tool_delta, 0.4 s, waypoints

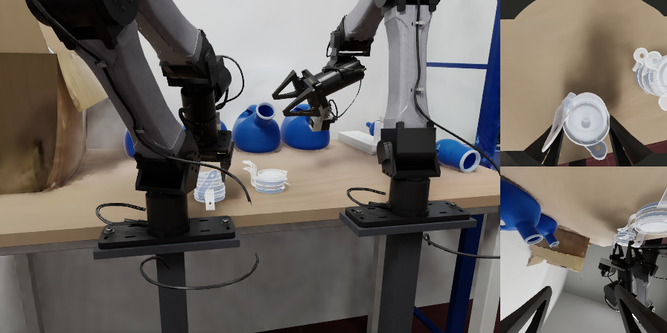R 77 101 933, -90 42 -7, 21 30 -93, 90. L -86 226 763, 2 91 40, 100 1 -7, 62. Camera 276, 0 26 96, 100 0 0

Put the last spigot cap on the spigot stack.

R500500500500500500501 L503502500499502501527
